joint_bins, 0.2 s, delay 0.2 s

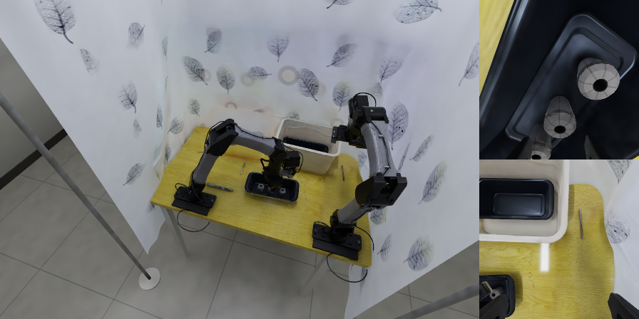R joints 16 77 99 -85 8 13, 269 -272 309, 45 0 -89, 2 -100 1, 92. L joints -67 114 86 -63 1 -12, 147 -6 60, -1 2 -100, -81 -58 0, 50. Camera -570 -74 998, 65 21 -73, 31 -95 0

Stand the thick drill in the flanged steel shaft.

128 128 128 128 128 128 255 128 110 106 131 127 139 123
